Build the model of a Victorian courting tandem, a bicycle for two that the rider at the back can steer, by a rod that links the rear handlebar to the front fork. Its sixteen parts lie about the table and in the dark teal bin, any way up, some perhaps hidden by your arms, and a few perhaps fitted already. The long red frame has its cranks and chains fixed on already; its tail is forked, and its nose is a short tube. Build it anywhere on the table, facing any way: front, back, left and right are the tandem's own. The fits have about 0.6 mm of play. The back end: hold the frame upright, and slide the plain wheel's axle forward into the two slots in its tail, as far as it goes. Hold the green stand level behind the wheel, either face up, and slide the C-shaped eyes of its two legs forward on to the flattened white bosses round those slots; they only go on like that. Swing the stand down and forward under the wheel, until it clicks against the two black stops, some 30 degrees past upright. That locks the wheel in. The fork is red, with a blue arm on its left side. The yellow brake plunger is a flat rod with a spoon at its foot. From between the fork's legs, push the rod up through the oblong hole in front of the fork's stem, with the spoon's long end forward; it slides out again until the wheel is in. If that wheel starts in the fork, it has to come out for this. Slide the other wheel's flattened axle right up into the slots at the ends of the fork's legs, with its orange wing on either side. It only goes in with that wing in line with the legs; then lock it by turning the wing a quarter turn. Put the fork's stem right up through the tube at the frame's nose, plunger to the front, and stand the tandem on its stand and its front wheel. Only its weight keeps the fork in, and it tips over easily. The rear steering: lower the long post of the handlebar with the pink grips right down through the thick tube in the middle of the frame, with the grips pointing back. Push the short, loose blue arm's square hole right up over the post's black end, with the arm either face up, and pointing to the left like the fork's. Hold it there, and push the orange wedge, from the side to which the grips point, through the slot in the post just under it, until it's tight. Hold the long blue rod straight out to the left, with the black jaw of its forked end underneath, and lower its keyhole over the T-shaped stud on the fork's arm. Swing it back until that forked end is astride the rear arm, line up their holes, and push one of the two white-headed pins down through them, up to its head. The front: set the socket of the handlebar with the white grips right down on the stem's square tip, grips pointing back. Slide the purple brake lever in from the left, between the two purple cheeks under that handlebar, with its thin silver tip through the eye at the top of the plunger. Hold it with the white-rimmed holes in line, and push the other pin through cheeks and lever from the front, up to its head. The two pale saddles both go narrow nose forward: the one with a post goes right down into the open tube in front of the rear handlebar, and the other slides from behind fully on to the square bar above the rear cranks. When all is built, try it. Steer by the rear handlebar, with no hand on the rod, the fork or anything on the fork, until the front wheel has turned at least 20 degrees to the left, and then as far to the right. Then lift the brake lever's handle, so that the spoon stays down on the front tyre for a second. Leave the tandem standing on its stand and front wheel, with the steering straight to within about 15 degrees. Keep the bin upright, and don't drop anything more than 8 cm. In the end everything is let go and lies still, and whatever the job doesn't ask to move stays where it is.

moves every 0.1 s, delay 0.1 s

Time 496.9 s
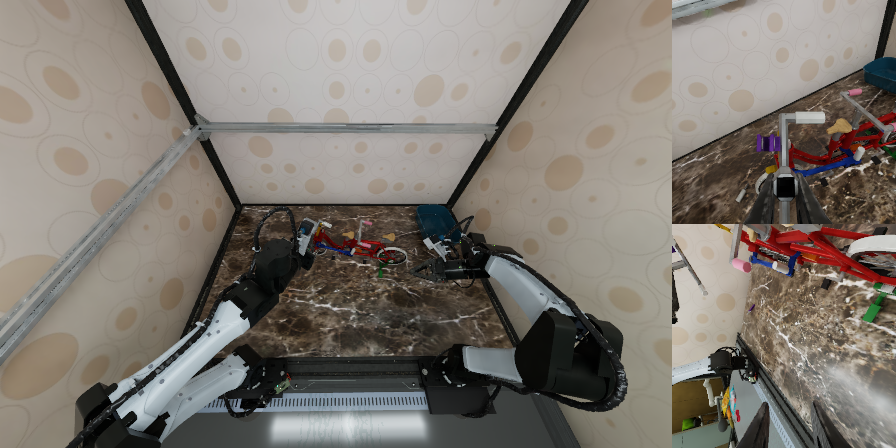C550 R561656326414548516551581528031 L481630343534526590588524460015

L502546490489510512490
L504546490489510511490
L509547489489512510490
L512547489489513509490
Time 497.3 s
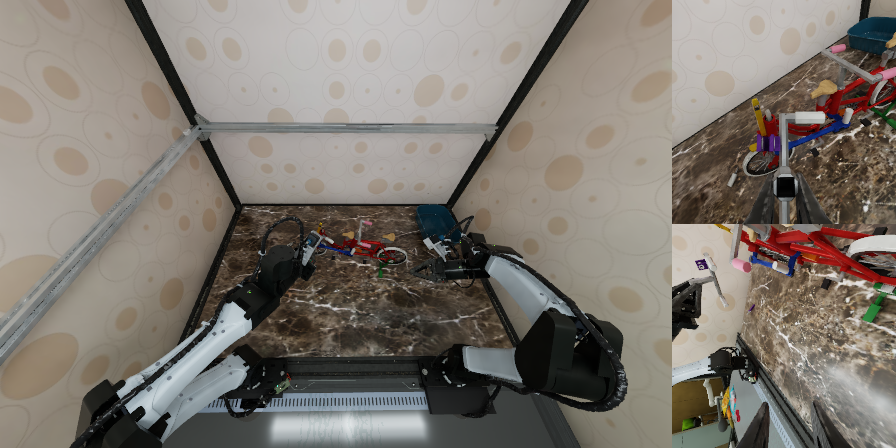C550 R561656326414548516551581528031 L483645339540540582579529447015

L513545489489513508490
L521538490491514504490
L529532491493516501490
L532526493494515498490
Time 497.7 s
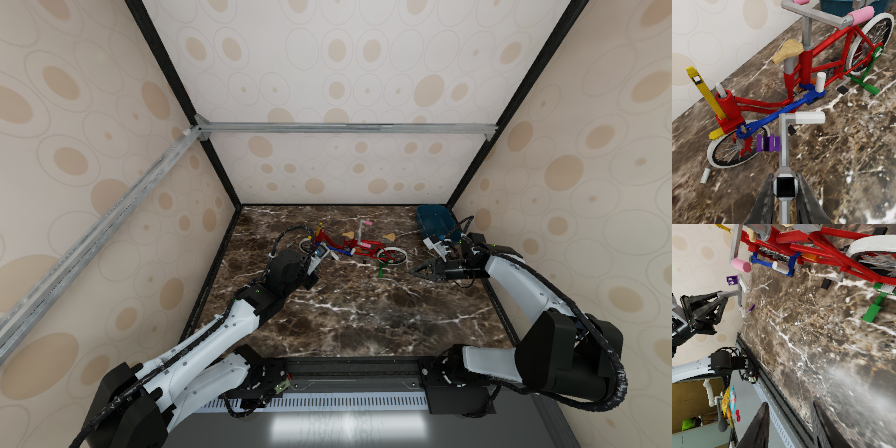C550 R561656326414548516551581528031 L488659336548552571569527433015

L540513495498515494490
L545502499501514491490
L549495501503514488490
L535491503503509490490
